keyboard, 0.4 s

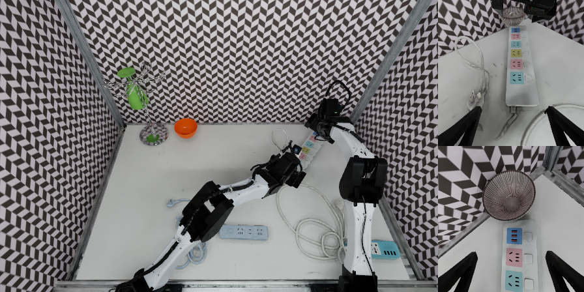R 449 792 715, 24 77 59, 78 21 -59, 94. L 276 800 521, 50 56 66, 79 2 -61, 94. Camera 883, -1 79 62, 100 1 0

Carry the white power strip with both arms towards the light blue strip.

R> f1 L> d1 w1
